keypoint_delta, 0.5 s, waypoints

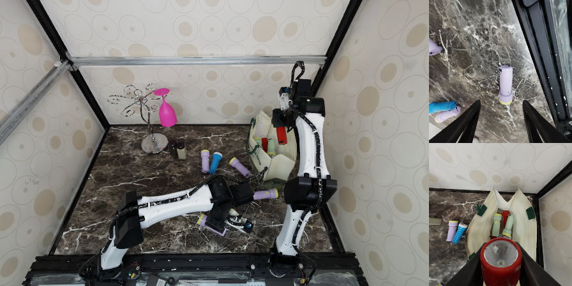R 269 570 597, -7 80 60, 100 2 9, 43. L 30 757 260, 3 100 5, -46 6 -88, 68. Camera 878, 1 77 64, 100 -1 0

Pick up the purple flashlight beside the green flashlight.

R502506505519505498489502495 L501513498485495499482505491
